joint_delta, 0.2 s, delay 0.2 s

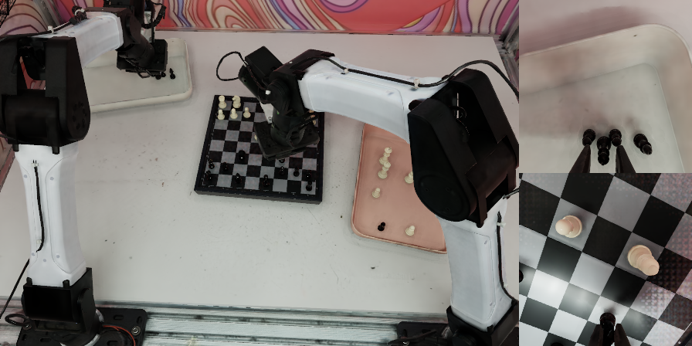R joints 44 121 95 -55 5 21, 331 -12 53, 18 6 -98, 36 -93 1, 9. L joints -2 134 107 -33 0 -1, 571 287 42, 50 -1 -86, -2 -100 0, 17. Camera -126 1 708, 53 4 -85, 5 -100 -1

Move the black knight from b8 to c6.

R500502489512500493491 L500500500500500500499
